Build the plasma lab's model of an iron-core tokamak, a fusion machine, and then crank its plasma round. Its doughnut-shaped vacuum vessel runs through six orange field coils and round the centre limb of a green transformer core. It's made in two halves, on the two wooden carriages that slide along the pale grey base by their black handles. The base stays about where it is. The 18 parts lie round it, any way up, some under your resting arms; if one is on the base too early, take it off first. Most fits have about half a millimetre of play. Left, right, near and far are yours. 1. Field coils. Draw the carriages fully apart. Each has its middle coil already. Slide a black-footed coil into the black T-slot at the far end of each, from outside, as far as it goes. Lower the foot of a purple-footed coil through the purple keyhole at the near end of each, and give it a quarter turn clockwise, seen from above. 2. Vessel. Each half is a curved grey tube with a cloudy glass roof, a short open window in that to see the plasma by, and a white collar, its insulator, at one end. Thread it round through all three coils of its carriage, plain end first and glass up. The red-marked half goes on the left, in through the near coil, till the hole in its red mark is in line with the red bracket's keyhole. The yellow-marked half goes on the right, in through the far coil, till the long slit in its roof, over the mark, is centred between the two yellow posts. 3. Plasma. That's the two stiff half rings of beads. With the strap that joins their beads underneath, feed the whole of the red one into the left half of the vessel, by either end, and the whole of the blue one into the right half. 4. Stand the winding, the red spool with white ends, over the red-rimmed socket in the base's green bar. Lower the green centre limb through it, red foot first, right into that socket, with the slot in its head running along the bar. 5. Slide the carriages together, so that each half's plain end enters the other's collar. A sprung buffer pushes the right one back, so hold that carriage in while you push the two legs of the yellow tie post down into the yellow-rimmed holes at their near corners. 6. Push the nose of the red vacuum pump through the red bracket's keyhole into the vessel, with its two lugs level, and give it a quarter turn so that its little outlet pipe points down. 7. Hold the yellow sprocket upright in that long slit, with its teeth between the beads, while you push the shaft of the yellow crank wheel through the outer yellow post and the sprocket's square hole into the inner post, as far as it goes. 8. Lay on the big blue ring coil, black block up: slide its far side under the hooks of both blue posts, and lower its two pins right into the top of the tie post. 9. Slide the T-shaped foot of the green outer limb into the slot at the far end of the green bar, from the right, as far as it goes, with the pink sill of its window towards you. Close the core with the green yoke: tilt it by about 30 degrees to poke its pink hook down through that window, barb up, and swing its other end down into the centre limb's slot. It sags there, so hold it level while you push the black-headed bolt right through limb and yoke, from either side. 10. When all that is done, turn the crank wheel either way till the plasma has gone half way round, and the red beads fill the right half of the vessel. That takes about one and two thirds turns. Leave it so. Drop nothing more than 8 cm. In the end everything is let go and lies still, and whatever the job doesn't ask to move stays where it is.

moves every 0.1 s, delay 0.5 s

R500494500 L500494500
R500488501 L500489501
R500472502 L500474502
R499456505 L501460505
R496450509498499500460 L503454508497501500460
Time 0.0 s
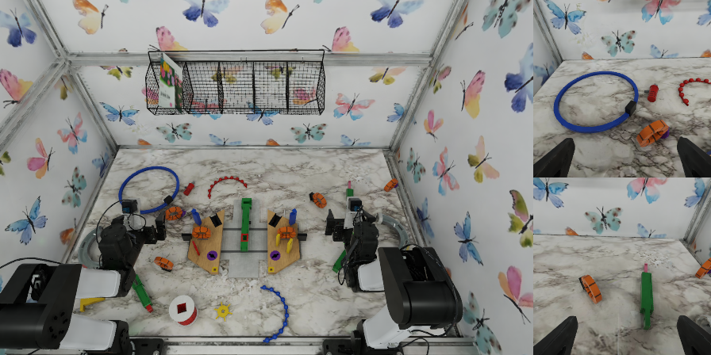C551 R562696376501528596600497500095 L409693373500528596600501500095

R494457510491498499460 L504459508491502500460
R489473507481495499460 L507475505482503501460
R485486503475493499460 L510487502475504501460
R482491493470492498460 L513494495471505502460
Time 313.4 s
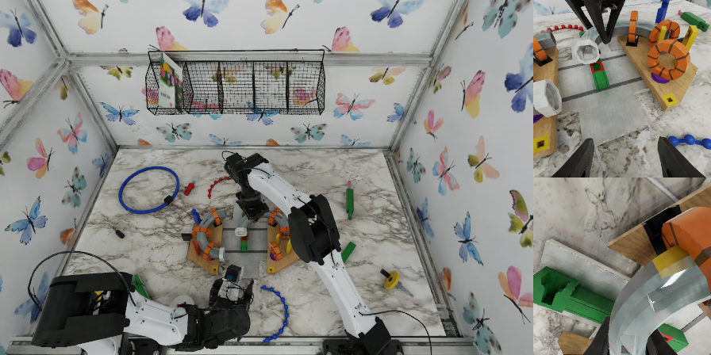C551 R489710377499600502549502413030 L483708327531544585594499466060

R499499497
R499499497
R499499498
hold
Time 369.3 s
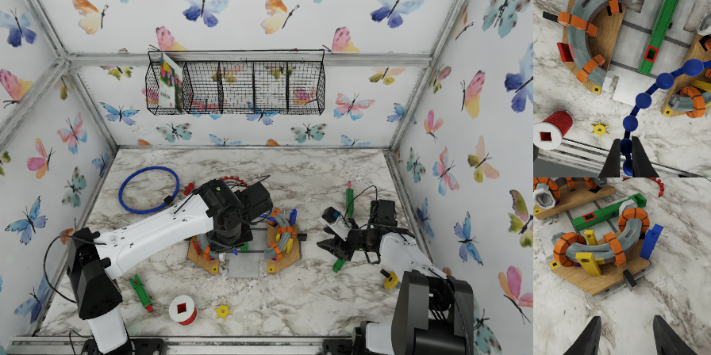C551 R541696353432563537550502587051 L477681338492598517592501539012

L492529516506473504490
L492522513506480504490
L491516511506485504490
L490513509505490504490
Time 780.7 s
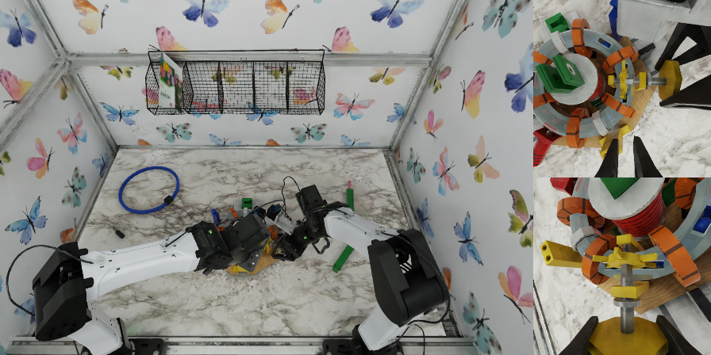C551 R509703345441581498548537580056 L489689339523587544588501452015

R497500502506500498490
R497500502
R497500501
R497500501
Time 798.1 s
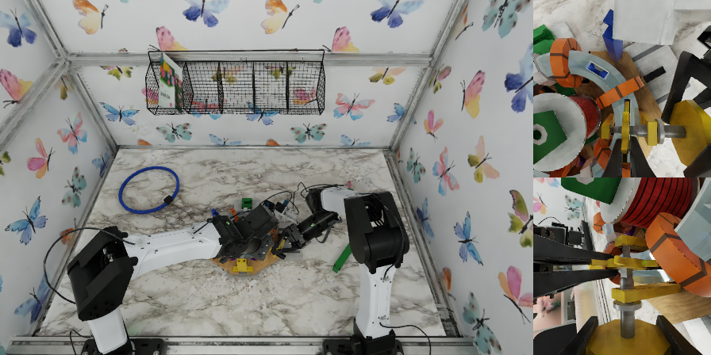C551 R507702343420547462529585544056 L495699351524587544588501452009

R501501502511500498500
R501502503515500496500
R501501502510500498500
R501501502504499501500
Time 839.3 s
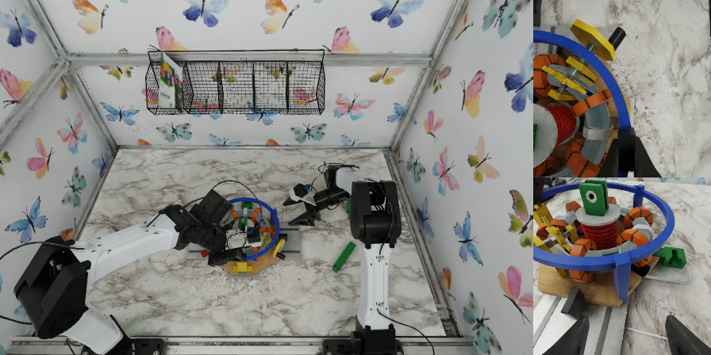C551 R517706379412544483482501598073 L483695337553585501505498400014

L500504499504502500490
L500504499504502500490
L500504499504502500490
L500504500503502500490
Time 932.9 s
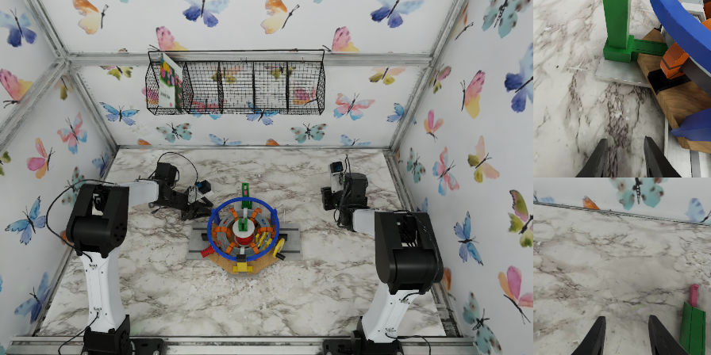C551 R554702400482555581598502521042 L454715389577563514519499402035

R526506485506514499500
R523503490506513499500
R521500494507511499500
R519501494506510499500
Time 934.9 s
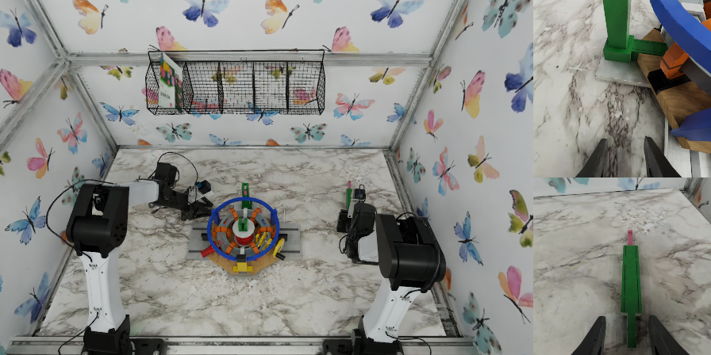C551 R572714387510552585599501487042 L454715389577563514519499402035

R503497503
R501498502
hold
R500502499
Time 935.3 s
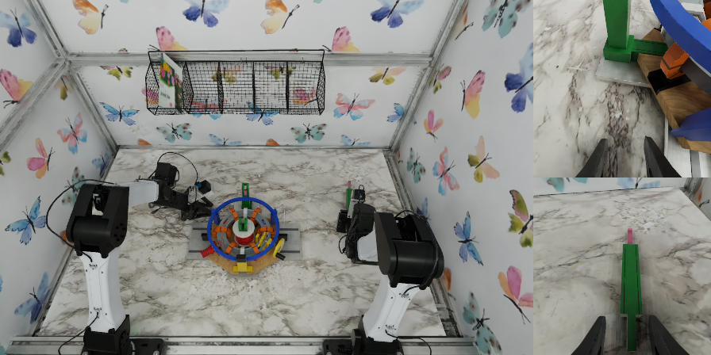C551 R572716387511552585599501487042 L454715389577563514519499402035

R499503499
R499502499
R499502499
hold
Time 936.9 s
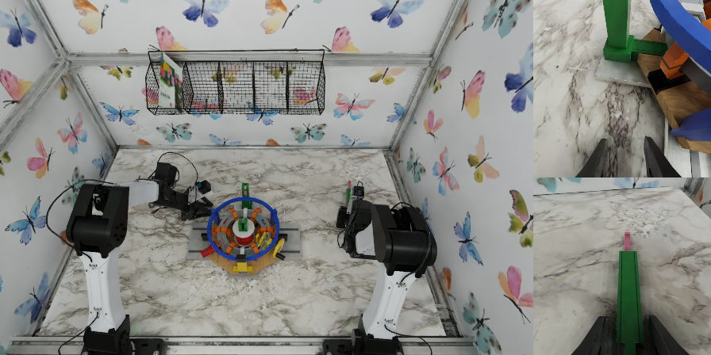C551 R574718393512552585599501485042 L454715389577563514519499402035

R502502506
R502501507
R502501506
R502501503
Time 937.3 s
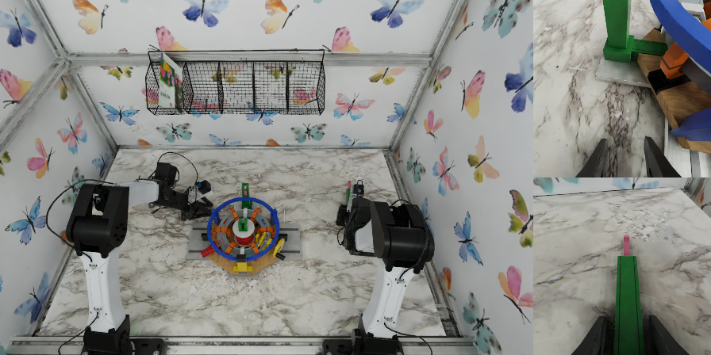C551 R574719396513551585599501485042 L454715389577563514519499402035

hold
hold
hold
R500501500500500501460
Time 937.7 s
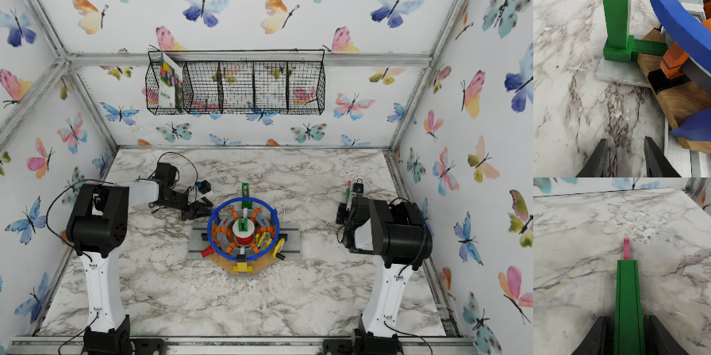C551 R575720398513551585599501485042 L454715389577563514519499402035

R500501500500500501460
R500501500500500500479
R500501500500500500479
R500501499500500500479
hold
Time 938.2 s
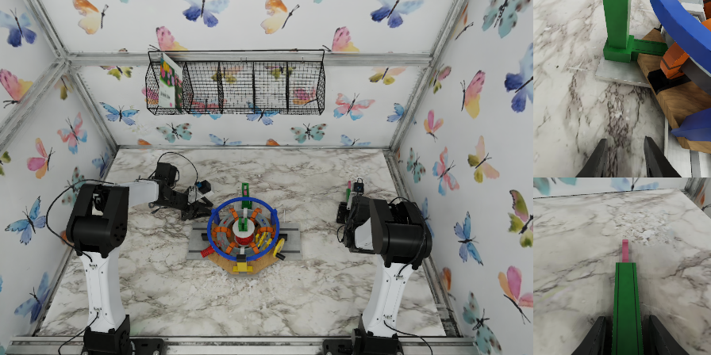C551 R575720398513550585599501484022 L454715389577563514519499402035

hold
hold
hold
R500499499 L501498502500502500500
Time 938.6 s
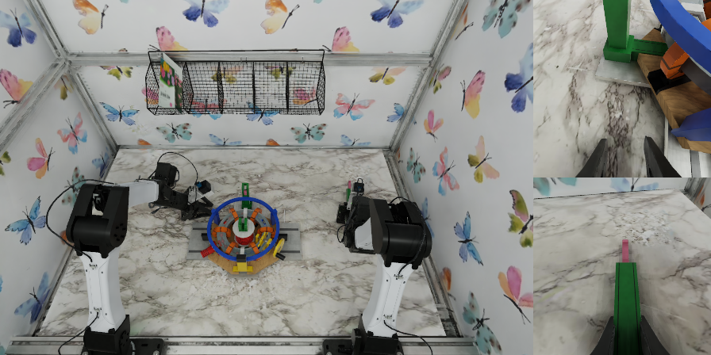C551 R575720398513550586599501484022 L454715389577563514519499402035

R500497499 L501497504500505499500
R500492499 L503493509499510497500
R500487499 L505493510498515495500
R497475502499500501490 L507493505496519491500
R494463504 L506490498494521489500
R485454510499499503490 L503487492493519487500
R477449514499498504490 L501485488493517486500
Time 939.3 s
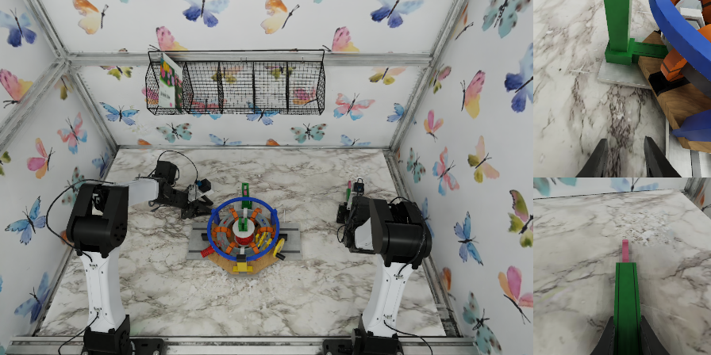C551 R575720398513550586599501484022 L454713391577563514517501401035

R474458512498498504490 L499487483492513487500
R466470509495497504490 L499490483492509489500
R463479507492498505490 L499493484492506491500
R461480508492498505490 L499495488493504492500
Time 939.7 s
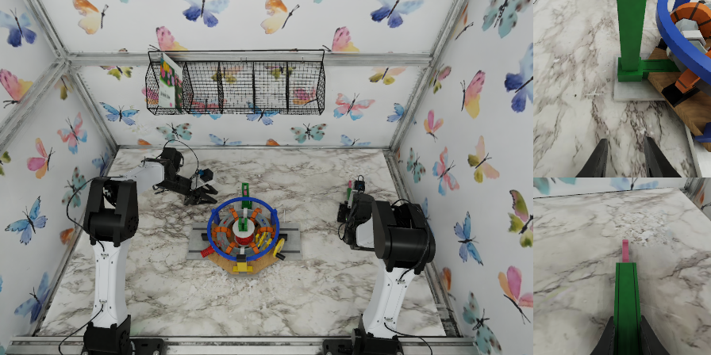C551 R575714399513553584599502484022 L458708399582557500496505400035

R458477508493498505490 L498498492494502494500
R458478506493499504490 L498501493494501496500
R457480504492499504490 L497503494494500497500
R456482501492499504490 L497504496494499497500
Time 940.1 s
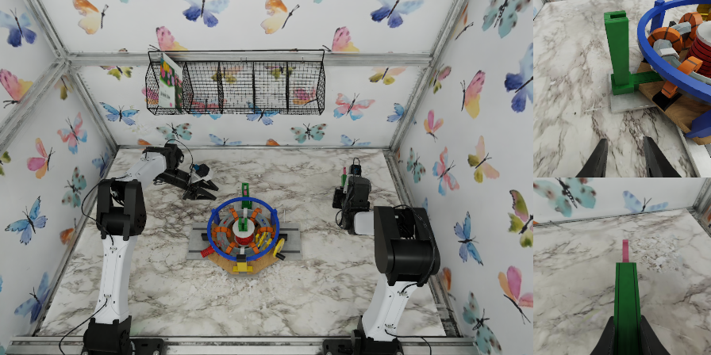C551 R566705404508556583599505487022 L458704397586549489485504401035

R455484497491499503490 L497504496494499497500
R456488495490500503490 L497505497494499498500
R471495494491501501490 L497505498495499498500
R472495491491501501490 L499502498497499499500
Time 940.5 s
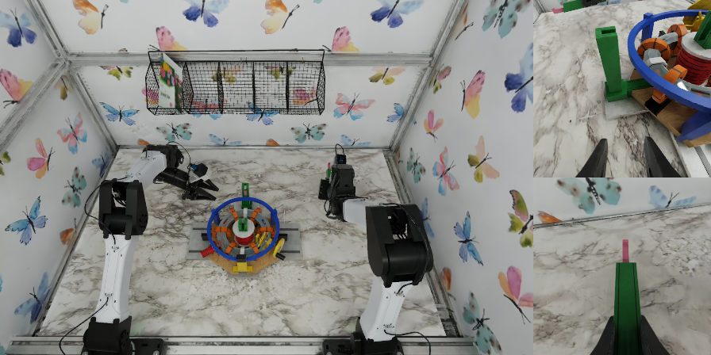C551 R554701408503561580599508490022 L459702396587547486483504402035

R470494488491501500490
R462488488491500500490 L501498499
R455483486492498501490
R457483483492499500490
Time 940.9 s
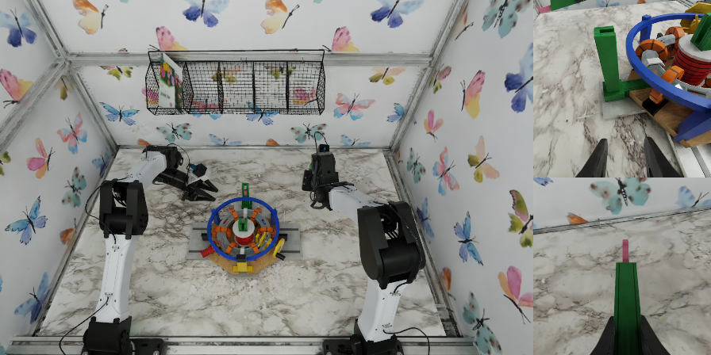C551 R540694409497565576599512493022 L458703395588545485483501401035

R461485480491500499490
R464486477491501498490 L500498500
R465485474491501498490 L501497501
R467485472491501497490 L501497501
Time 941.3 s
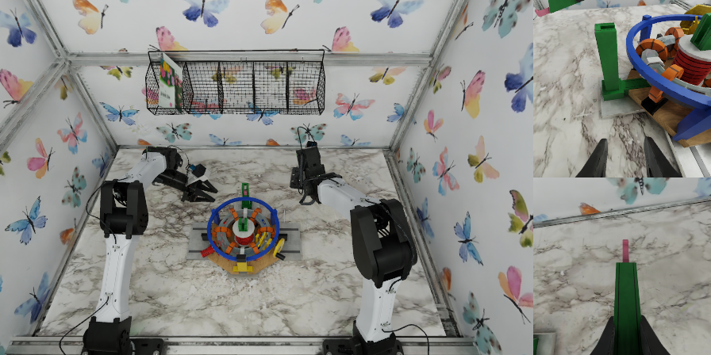C551 R527691407494571570599513495022 L458704395589544485483500401035

R469483470491501497490 L500497501
R471483468491500496490 L500496501
R473484466492500495490 L500496501
R475484463492500495490 L500496501
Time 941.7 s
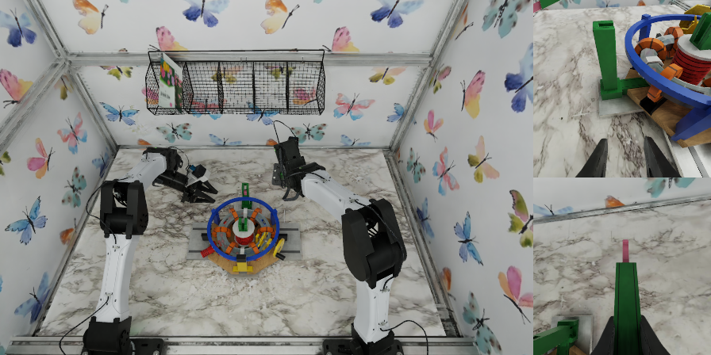C551 R513686403492575566599514496022 L458704395589544484483498401035

R477483462492501494490 L500496501
R479482461493501494490 L500496501
R482482459493501493490 L500496501
R485484457493501493490 L500498501
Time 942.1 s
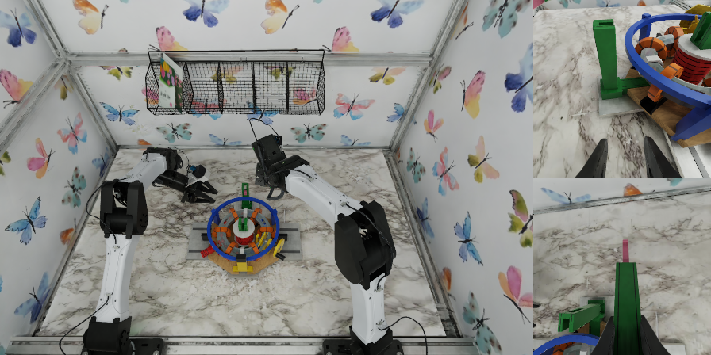C551 R501680396491579560599514498022 L458704395589544485484498401035

R488485458494501492490 L500499501
R491493458495501492490
R494499461495501492490
R497503465496501492490
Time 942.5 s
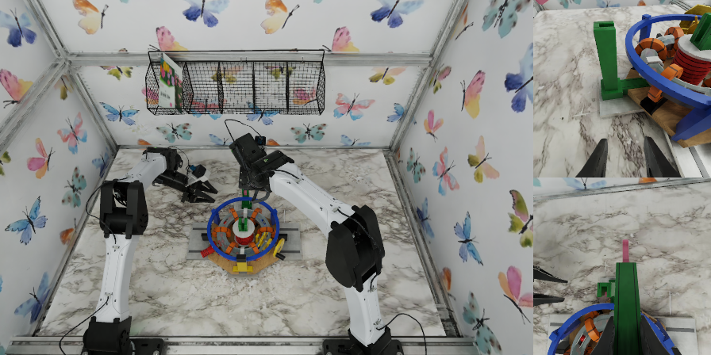C551 R492674388490582556599512499022 L458704395589544485484499401035

R502500476498501494490
R504503484499502495490
R506506487500502495490
R506509487500501494490
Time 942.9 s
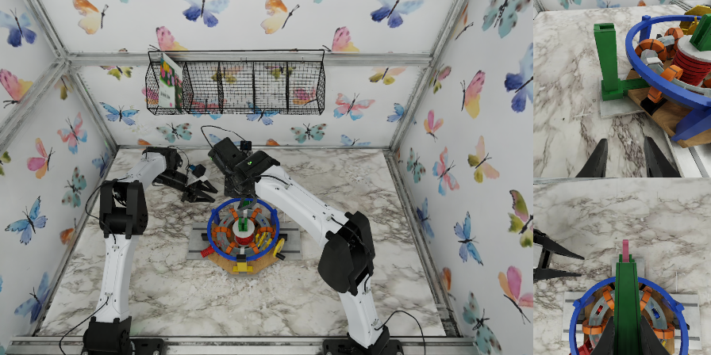C551 R484671375492585551600508501022 L458703395589544485484499401035

R504507487500500495490
R502502492502500497490
R502500496503501498490
R503501498503501498490
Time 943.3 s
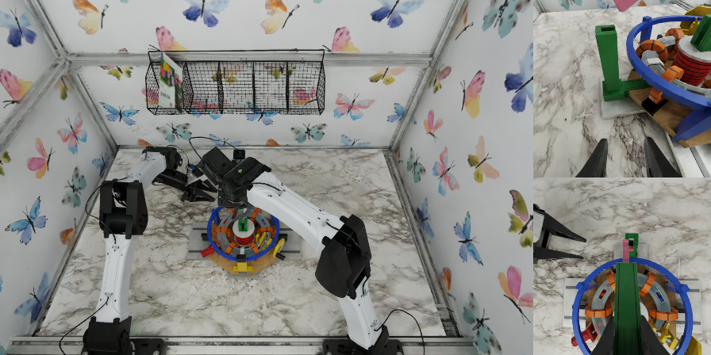C551 R483673370495587549600506500022 L458703395589544485484500401035

R504498498503501499490
R504499498
R504499498
R504496498
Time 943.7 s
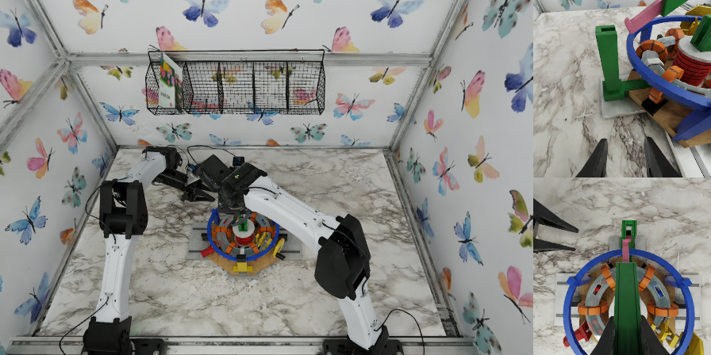C551 R483677368497588547600503500022 L458703395589544485484500401035

R504493498
R505492497
R505492497
R506492497
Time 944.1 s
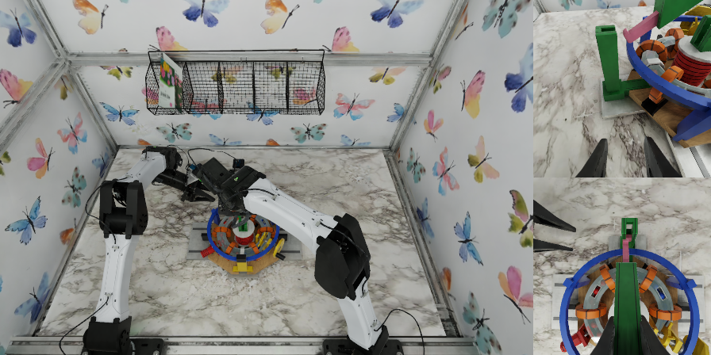C551 R482679368497588547600503500022 L458703395589544485484500401035

R506492497
R506492496
R505492496
R503492496
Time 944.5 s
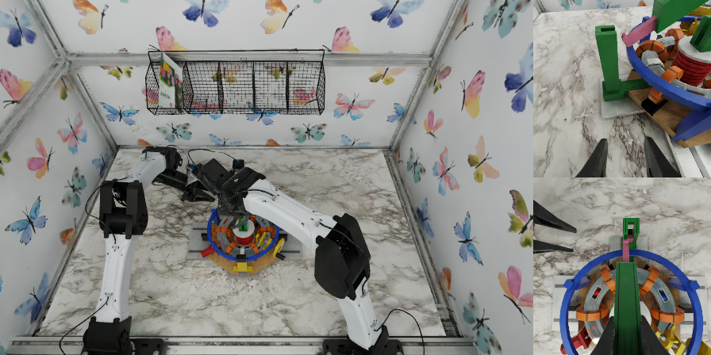C551 R482680369497588548600504500022 L458703395589544485484500401035

R502492496
R501496497
hold
R500502500
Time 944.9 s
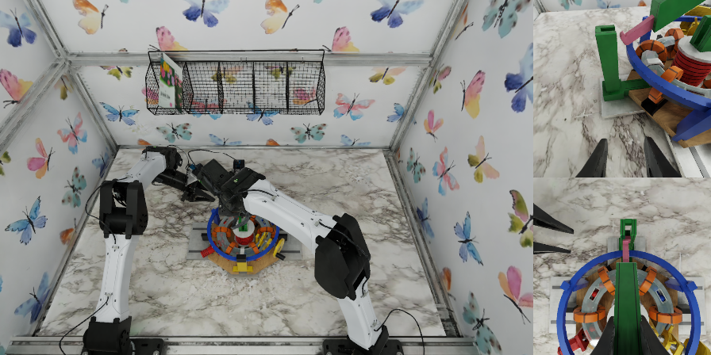C551 R483680369499587549600502499022 L458703395589544485484500401035

R500503500
R499502500
R499502500
hold
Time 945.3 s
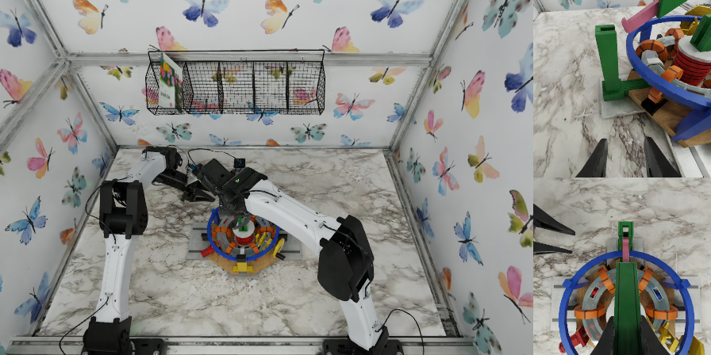C551 R483677368498587550600502499022 L458703395589544485484500401035

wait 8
R499503500500499499490
R498505500501499498490
R498505501
R499505502
R499504505
R500504506
R500504507
R500505507
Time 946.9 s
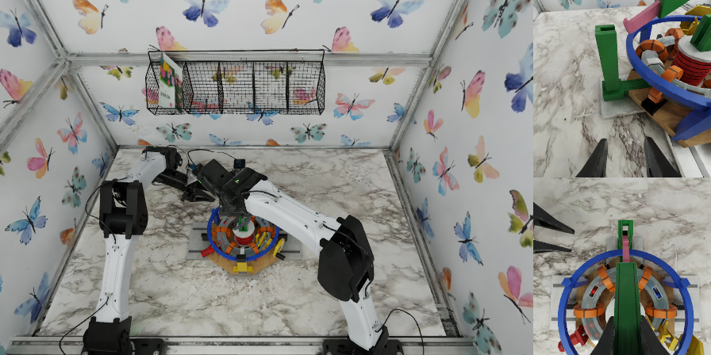C551 R483678367499587550600502500022 L458703395589544485484500401035

R500505507
R500505507
R500505506
R501505506
R501505506
R501505506
R500503504
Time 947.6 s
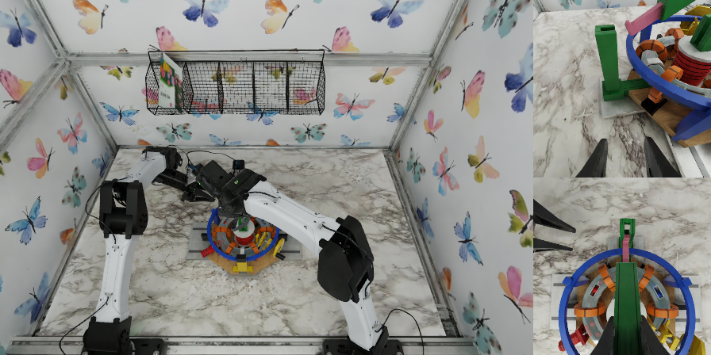C551 R483678367498587550600502500022 L458703395589544485484500401035

R500501502
hold
R501498501
hold
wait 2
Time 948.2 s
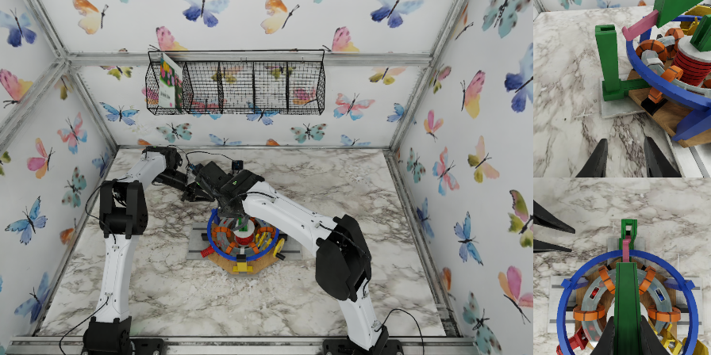C551 R482680368499586550600500501022 L458703395589544485484500401035

hold
R501499501
R501500502
R501499501
R501499501
hold
R501498500
hold
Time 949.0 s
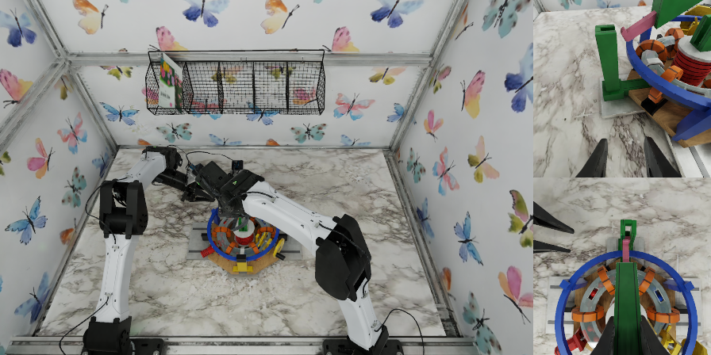C551 R483679369499586550600500501022 L458703395589544485484500401035

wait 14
R500499500
R500499501
R500500502
R500500502
R500500502
R499501503
R499501503
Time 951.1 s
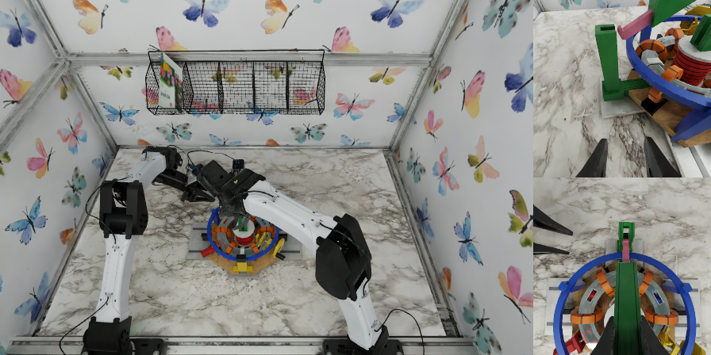C551 R483679369500586551600500501022 L458703395589544485484500401035

R498501503
R497502503
R497502503
R497502503
R497502503
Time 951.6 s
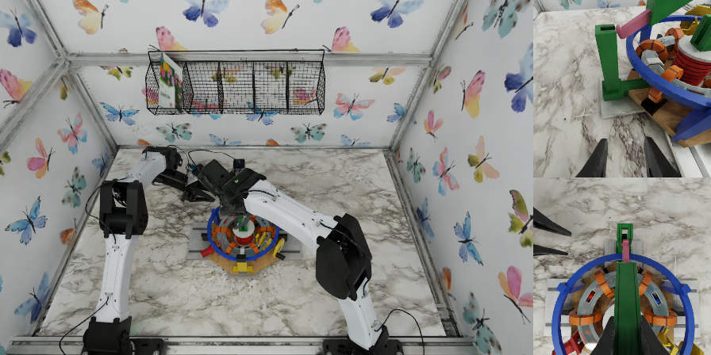C551 R484679370500586550600500501022 L458703395589544485484500401035

R496502502
R496502502
R496502502
R497502502
R498502501
R499503501
R499503500
R499503500
R500503500
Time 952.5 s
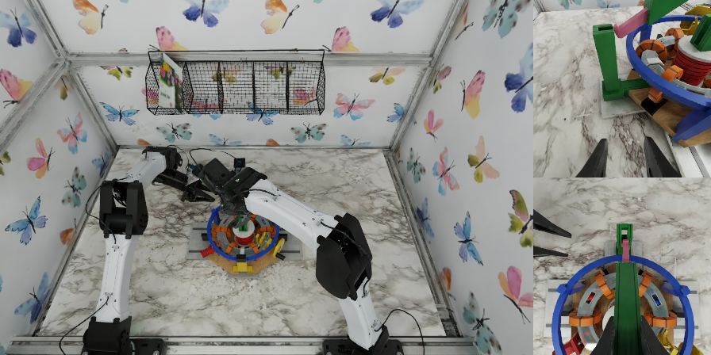C551 R484679371499586551600501501022 L458703395589544485484500401035

R500502499
hold
hold
R500502501
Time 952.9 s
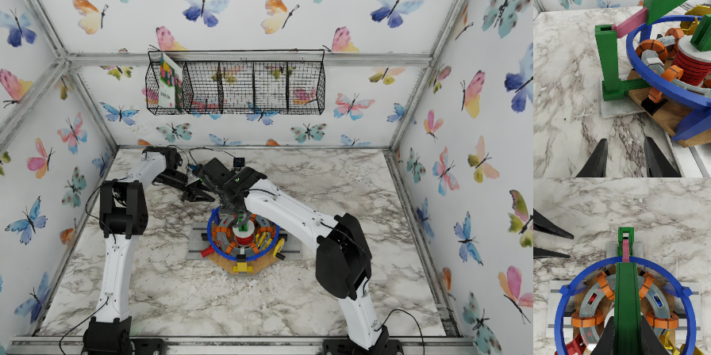C551 R483679371499586551600501501022 L458703395589544485484500401035

R499503502
R499504504
R499504505
R500503506
R500502506
R500501506
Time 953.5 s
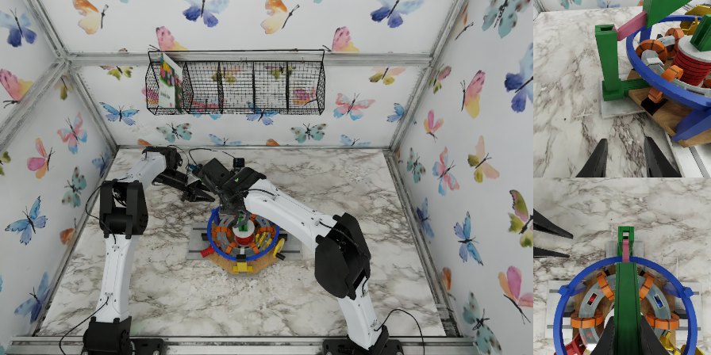C551 R483680371499586551600500501022 L458703395589544485484500401035

R499502506
R499503506
R500504506
R500504506
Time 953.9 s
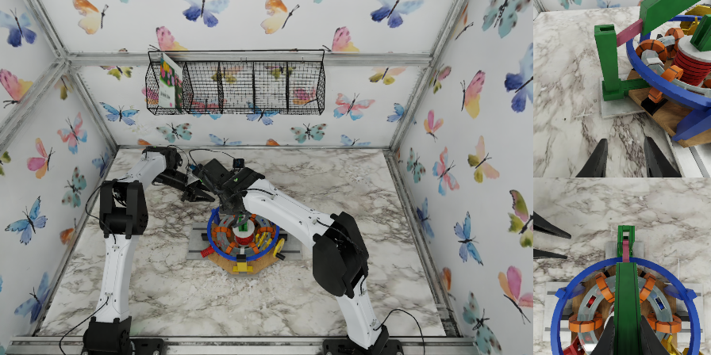C551 R483681372500586550600500500022 L458703395589544485484500401035

R500504506
R500504505
R500503505
R500502503
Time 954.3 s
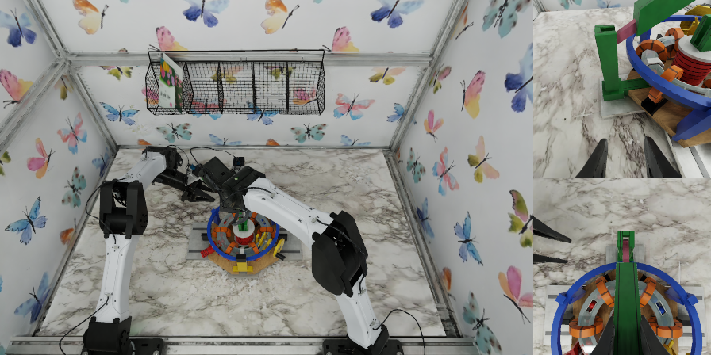C551 R483682374499586551600501500022 L458703395589544485484500401035

R500502502
hold
hold
hold
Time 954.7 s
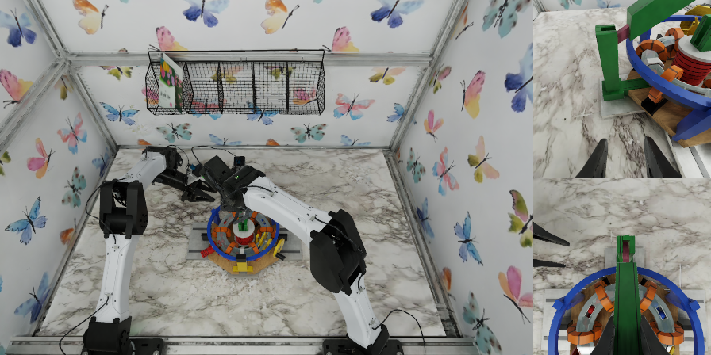C551 R483683375499586551600501500022 L458703395589544485484500401035

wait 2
R500502502
R500502503
R500503504
R499503504
R499502503
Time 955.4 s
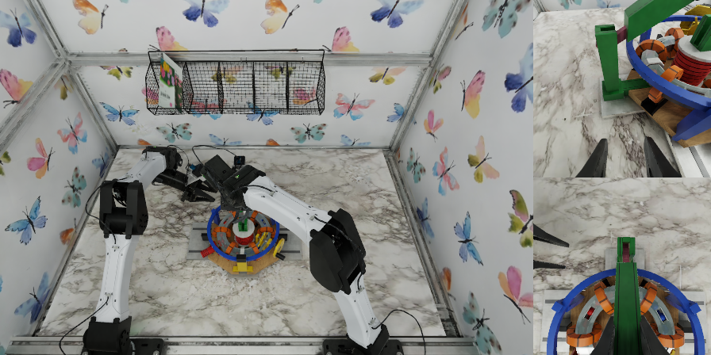C551 R483683376499586551600501500022 L458703395589544485484500401035

R499502503
hold
hold
hold
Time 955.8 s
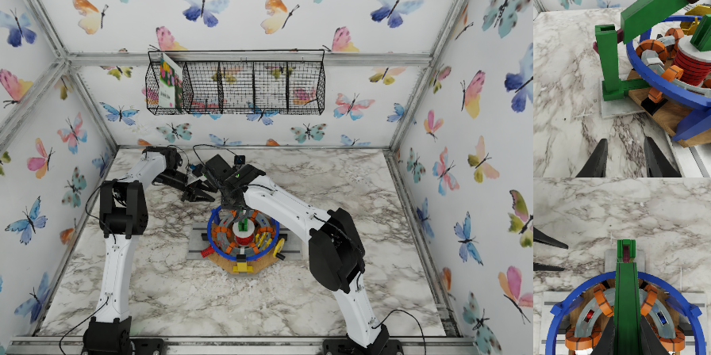C551 R483683377499586551600501500022 L458703395589544485484500401035

hold
hold
R500500499499500500508
hold
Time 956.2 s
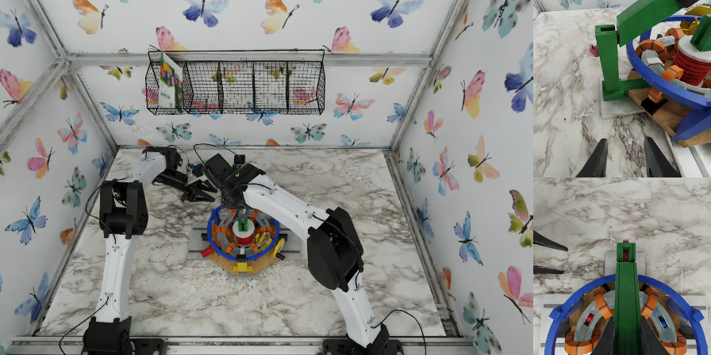C551 R483684378499586551600501501022 L458703395589544485484500401035

hold
hold
hold
hold
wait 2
